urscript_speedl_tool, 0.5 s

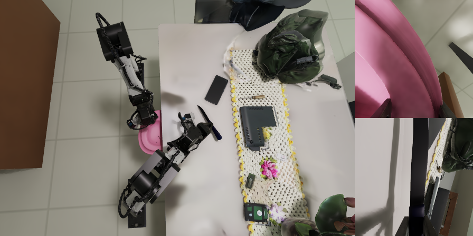R 163 861 185, 72 42 56, 29 -91 31, 17. L -151 949 238, 7 98 -18, -65 18 74, 51. Camera 897, 0 97 25, 100 0 0

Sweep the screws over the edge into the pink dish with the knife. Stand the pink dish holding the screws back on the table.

speedl(in_tool([-0.001, -0.003, -0.003, 0.01, 0.00, -0.01]), a=5) # right
rq_move(255) # right
speedl(in_tool([0.000, 0.000, 0.000, 0.00, 0.00, 0.00]), a=5) # left
rq_move(220) # left
